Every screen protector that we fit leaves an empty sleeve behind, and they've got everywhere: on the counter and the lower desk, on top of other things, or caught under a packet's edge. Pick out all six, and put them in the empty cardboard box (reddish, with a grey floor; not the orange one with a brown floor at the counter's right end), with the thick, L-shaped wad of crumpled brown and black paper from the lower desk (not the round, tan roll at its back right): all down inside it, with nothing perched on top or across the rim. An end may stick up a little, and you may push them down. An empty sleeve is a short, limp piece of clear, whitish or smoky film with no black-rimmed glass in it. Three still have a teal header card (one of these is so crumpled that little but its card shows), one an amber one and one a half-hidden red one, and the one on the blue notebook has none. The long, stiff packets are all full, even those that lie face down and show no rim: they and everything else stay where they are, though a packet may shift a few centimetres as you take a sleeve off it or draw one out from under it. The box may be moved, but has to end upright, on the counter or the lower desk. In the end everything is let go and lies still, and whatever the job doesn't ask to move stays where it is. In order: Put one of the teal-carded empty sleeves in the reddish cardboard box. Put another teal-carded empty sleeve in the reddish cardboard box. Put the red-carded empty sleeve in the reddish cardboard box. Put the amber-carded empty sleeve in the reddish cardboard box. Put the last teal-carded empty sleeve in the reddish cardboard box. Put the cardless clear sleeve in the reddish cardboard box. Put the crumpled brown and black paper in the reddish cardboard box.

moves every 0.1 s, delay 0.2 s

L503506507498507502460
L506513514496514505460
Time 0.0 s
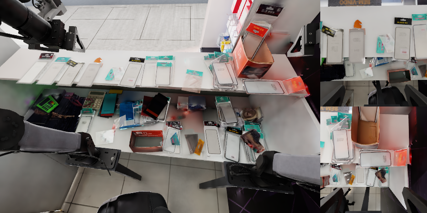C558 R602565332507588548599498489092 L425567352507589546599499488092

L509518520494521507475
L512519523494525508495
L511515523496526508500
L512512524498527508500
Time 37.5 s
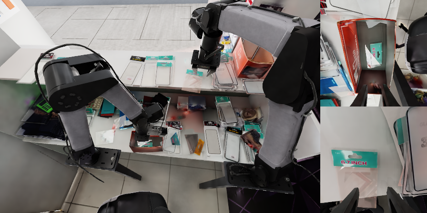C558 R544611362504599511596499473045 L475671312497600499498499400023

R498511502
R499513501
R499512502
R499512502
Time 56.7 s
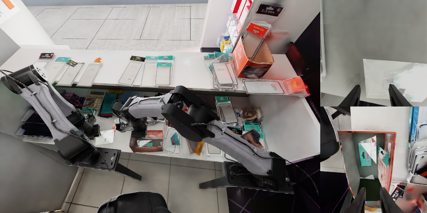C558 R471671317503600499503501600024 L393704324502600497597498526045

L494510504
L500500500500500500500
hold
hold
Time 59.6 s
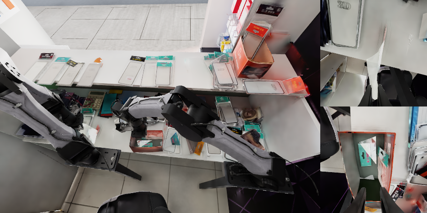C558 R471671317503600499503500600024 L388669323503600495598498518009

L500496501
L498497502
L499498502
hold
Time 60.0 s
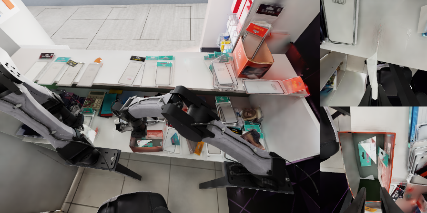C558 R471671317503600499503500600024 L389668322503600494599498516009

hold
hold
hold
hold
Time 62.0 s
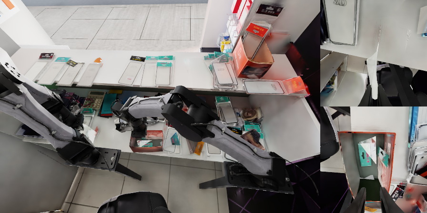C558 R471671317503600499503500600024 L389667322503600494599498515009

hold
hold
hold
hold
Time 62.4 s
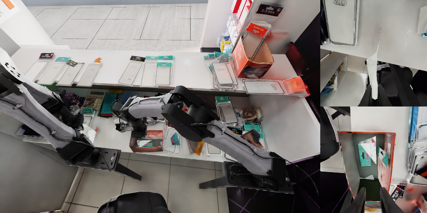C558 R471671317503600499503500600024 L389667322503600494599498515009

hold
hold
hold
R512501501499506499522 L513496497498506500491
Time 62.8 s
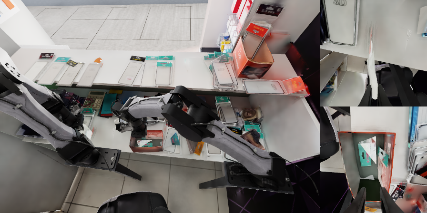C558 R471671317503600499503500600024 L389667322503600494599498515009

R523502501499513499522 L527492493496513501491
R526502500499514498512 L529491492495514501491
R529493504500517500500 L533490490494515500491
R521480510502520505500 L534490487493517500491
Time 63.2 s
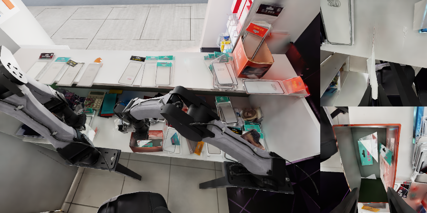C558 R479677315509600496510503599046 L395665322501600493600500505009

R514475511503517506500 L530492487493514500491
R516476511504519506500 L531491485492516500491
R521481509504521506500 L533490485491517500491
R518484505502517504500 L527492486492513500491
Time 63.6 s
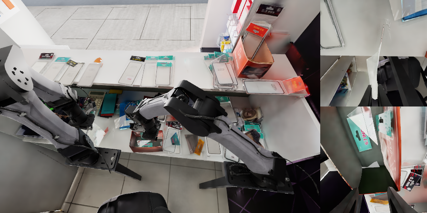C558 R487677317509600495527502596046 L405662321498599489599501487009

R520486506502519504500 L528491484492514499491
R521487508503521505500 L529490483492515500491
R532489504503524504500 L535486483492521499491
R533491505503526504500 L536484483492522499491
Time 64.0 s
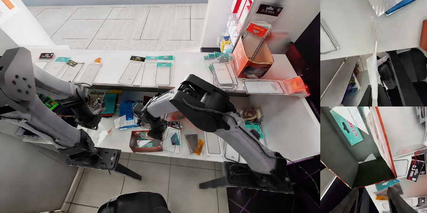C558 R497678316510599494545501590046 L415659319494599486594501467009

R530494506504527505500 L534482483492521499491
R528497506504527506500 L534481483492521498491
R527500506504527506500 L533479485493521497491
R525503507505527506500 L533477490494521497491
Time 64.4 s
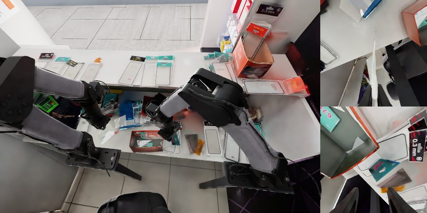C558 R512680316510599492566499575046 L427654317490599486581500441009

R522505507505527506500 L536475495496521495491
R521506506506527506500 L539475498497521494491
R520508505506527506500 L540476497497521493491
R521510505506527505500 L540477496497522493491
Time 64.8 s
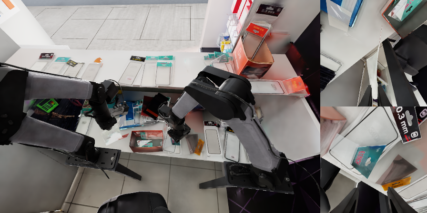C558 R523685315508599492583497555046 L437648316488599489562498421009

R521513504506526505500 L542479495498522494491
R521517503505526505500 L543480495499523494491
R519523499504521504500 L546483493500523493491
R517528497503517502500 L546486493500523493491
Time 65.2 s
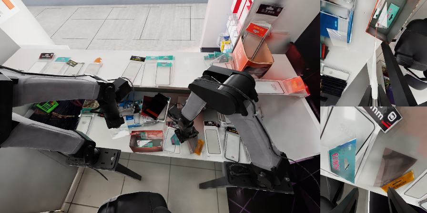C558 R531690316504600496595498532046 L450643315490599493539498408009

R510519497502511502500 L547493491500523493491
R505508499502507502500 L548499491500523494491
R502499500502504502500 L538502494499516495491
R503498499 L534515497500512494491
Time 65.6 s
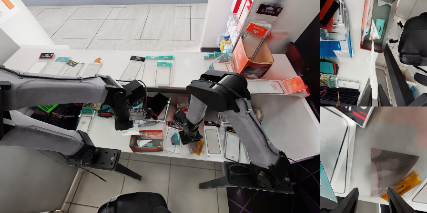C558 R534697315502600497598499519046 L462640311492600498514499401009

R506498496 L532526499501510493491
R507498495 L532535498501510493491
R505498496 L522543497500507495491
R501497500 L516546501499504495491
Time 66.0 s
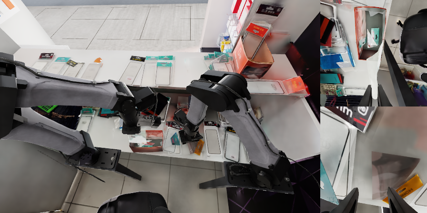C558 R535697315501600498598499517046 L469646309494600500502500400009

R498497502 L514546503500502495491
R498497502 L515547506500502494491
R498497502 L515547509500501494491
R498497502 L515540510500501494491
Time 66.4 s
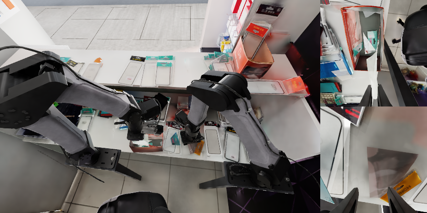C558 R536698314502600497599499517046 L469660308492600499500499400009

R498497502 L515540513500502493491
R498497502 L513542515501501493491
R498497502 L510535513500501494491
R498498502 L510535513500501495491
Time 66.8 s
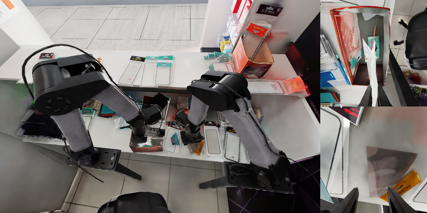C558 R536697314502600497599499517046 L471672311494600499499499400009

L512535515500501494491
L511540516500501495491
L513540518500501495491
L515527516501502494491
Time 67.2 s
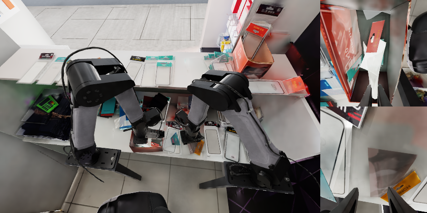C558 R535697315501600498599499517046 L470683312492600498499498400009

L514516513501502494491
L511508508500502495515
L508507506499501496515
L506507504499501497513
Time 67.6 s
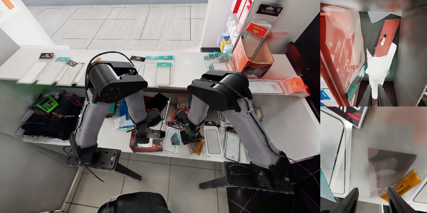C558 R535697315501600498599499517046 L472688315495600500498500400011

L506507504499500497500
L505506502
L504504500
L502487499
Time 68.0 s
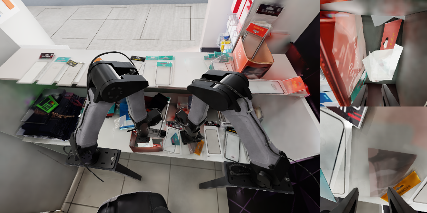C558 R535697315501600498599499517046 L473689316497600500498500400023

L501471499
L500467499
L496458498
L486457493497498503500
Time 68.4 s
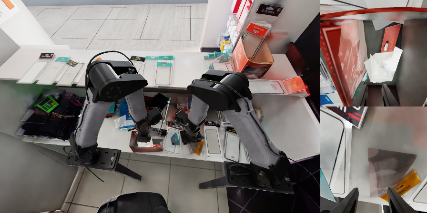C558 R535697315501600498599499517046 L476685318501600502498502400023

L480461490496497505500
L471472493496490505500
L461485495496483504500
L453496496497477504532
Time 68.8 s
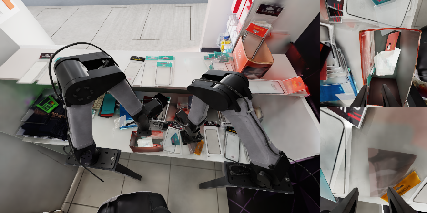C558 R535697315501600498599499517046 L477673321504600503500503400023

L455500498498474502532
L463501502501474499516
L470500508504473497500
L473499511506473496500
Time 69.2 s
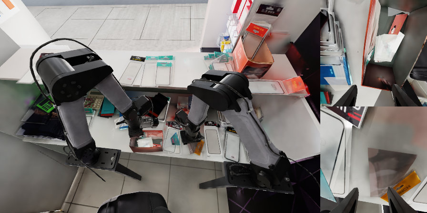C558 R535697315501600498599499517046 L462674320499600499523499403055

L475497513507473496500
L474497513507473496500
L474497513507473496500
L474499512507473497500
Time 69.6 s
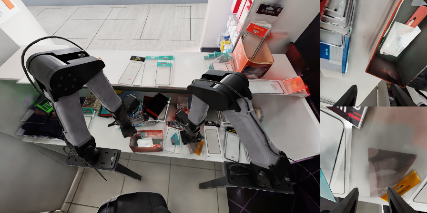C558 R535697315501600498599499517046 L452675323502600502549501413055

L475500512508473497500
L475504512508473497500
L475508513507473497500
L475515511506473497500
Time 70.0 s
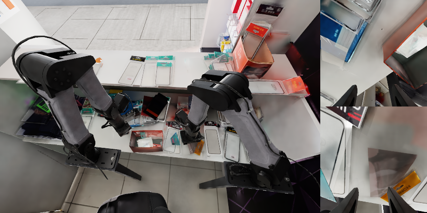C558 R535697315501600498599499517046 L444676326503600507570503429055

L475519509506473497500
L477522508507473497500
L479522511508473496500
L481521514509473496500
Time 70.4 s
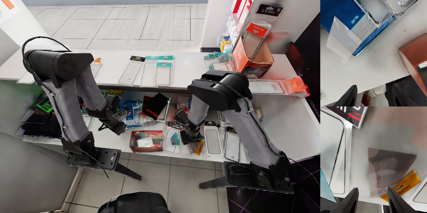C558 R535697315501600498599499517046 L435682328502599510587503451055

L481520516509473496500
L483516521510472496500
L483514526510472497500
L484508531509472498500
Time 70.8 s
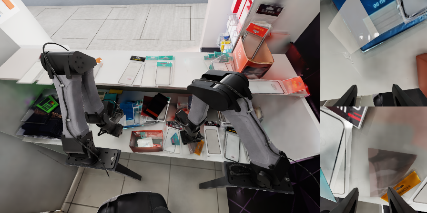C558 R535697315501600498599499517046 L428691328502599513597502475055

L484505532507471498500
L484500531505472499500
L484499524502474499500
L486499514499477500500
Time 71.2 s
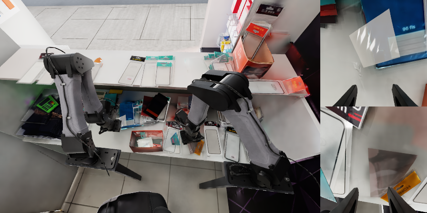C558 R535697315501600498599499517046 L424693340500597523600499500055

L487499507497480501500
L489499505496483502500
L489498505497486502500
L489498505497487503500
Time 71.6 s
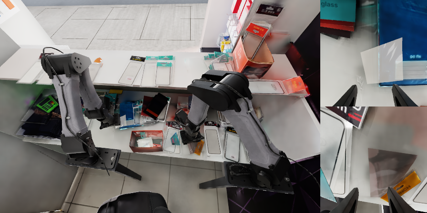C558 R535697315501600498599499517046 L422694345500597524598496517055

L489498504498488503500
L489498504498489504500
L489498505498489504500
L489498503498490504500
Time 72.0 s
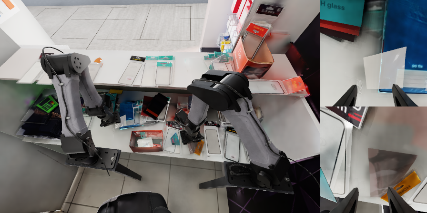C558 R535697315501600498599499517046 L421695348498597523597496525055

L490497500498492504500
L491497496498494504500
L492497495498495504500
L492497496498495504500
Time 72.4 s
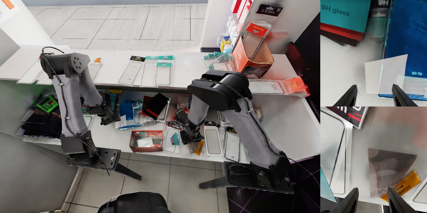C558 R535697315501600498599499517046 L420695350497597523596496529055

L492497496498495504500
L494497497499496503500
L496496500500497502500
L497496502
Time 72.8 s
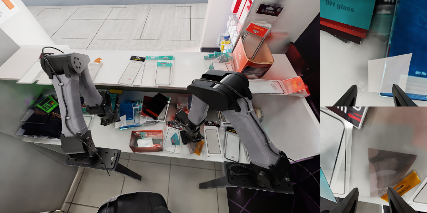C558 R535697315501600498599499517046 L419695348495598521595499532055

L499496502
L500498502
hold
hold
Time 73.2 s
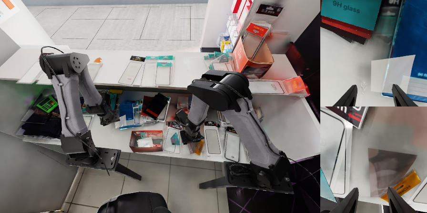C558 R535697315501600498599499517046 L418694349493598521594500533055

hold
R500502501
R499504502
R499506502
R500508501499499499500
R503511498
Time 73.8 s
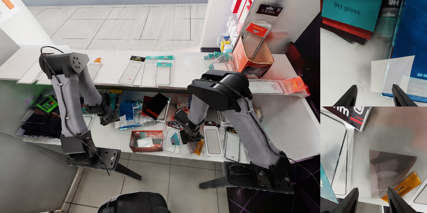C558 R534697316500600499599500516046 L418694349493598521594500534055

R505515495498499498500
R508517492497499498500
R508517492497499498500
R505516495
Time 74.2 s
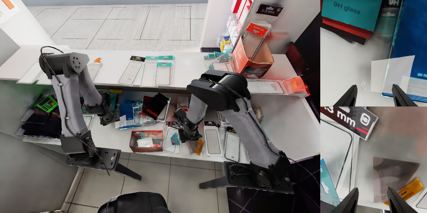C558 R533698317500600499599500516046 L418694349493598521594500534055

R503515497
R502515497
R503516496
R502516497
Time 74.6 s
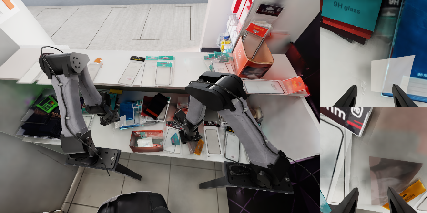C558 R534701317501600498599499516046 L418694349493598521594500534055

R502516497
R502516497
R502516497
R503516496
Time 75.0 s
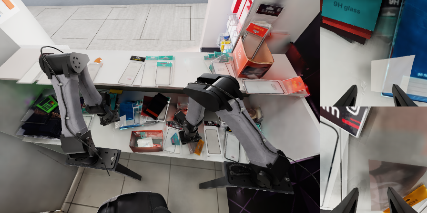C558 R534704317501600498599499516046 L418694349493598521594500534055

R503517496
R500500500500500500500
R500500500
R500500500
R500500500
R500501500
R500503500
R500503500500500500460
R500503500500500500460
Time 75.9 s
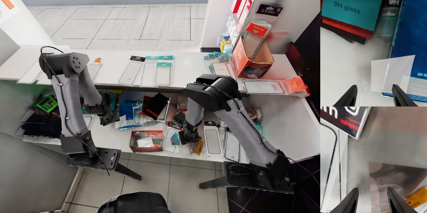C558 R534704317502600498599499516046 L418694349493598521594500534055

R497503500500500502475
R498503499500500501492
R499504498500500501492
R499503498500499501492
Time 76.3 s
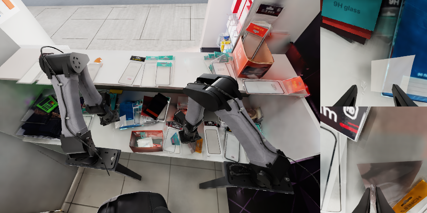C558 R534704317502600498599499516009 L418694349493598521594500534055

R496487502
R494471504
R492454506
R491440507
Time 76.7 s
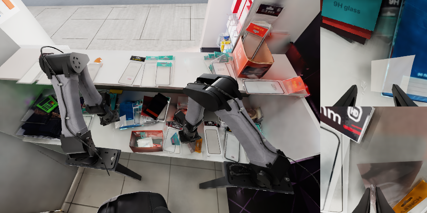C558 R533703318501600498599500516009 L418694349493598521594500534055

R494434501498498498492
R500434491495497495492
R504434478492493492492
R502432471490489491492
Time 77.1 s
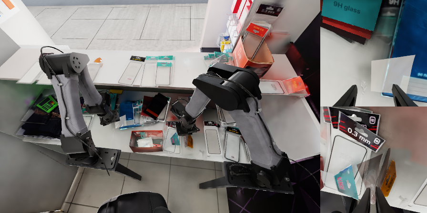C558 R527684324496600503599503516009 L418694349493598521594500534055

R502451474491490492492
R504470481493493494492
R510487485494497494492
R510493487495498495492
